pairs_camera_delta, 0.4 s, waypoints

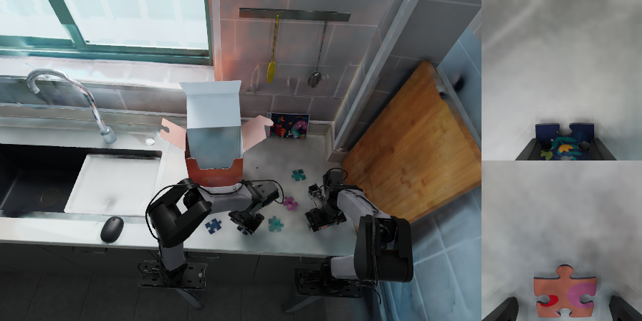R 287 224 998, -2 52 85, 95 -25 18, 78. L 18 229 987, -2 54 84, 81 51 -30, 41. Camera 967, 2 -54 -84

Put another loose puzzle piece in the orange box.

R: position x=+0 y=-6 z=+8 rotation rx=-2.1 ry=+0.1 rz=-0.6 grip=+1 | L: position x=-9 y=-97 z=-76 rotation rx=+23.1 ry=+2.8 rz=+8.7 grip=-5
